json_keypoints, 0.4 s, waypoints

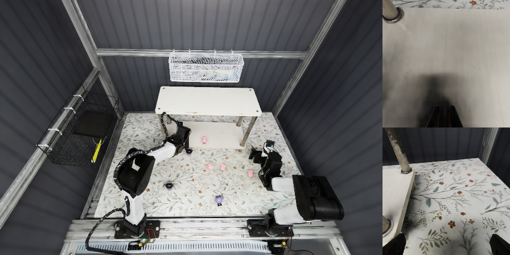R 371 -340 96, 94 -15 -31, -16 -99 0, 94. L 450 119 78, 70 -2 -71, -2 -100 0, 12. Camera -118 70 885, 64 -1 -77, -1 -100 1
{"right": {"points": [258.6, -321.3, 133.8, 380.3, -283.6, 96.3, 361.7, -395.9, 95.7]}, "left": {"points": [365.6, 121.2, 163.2, 449.1, 102.8, 77.5, 449.9, 135.2, 77.5]}}

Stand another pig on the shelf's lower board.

{"right": {"points": [258.7, -321.3, 133.9, 380.4, -283.6, 96.5, 361.8, -395.9, 95.9]}, "left": {"points": [286.5, 135.1, 262.6, 356.3, 89.5, 166.5, 360.4, 174.3, 166.6]}}
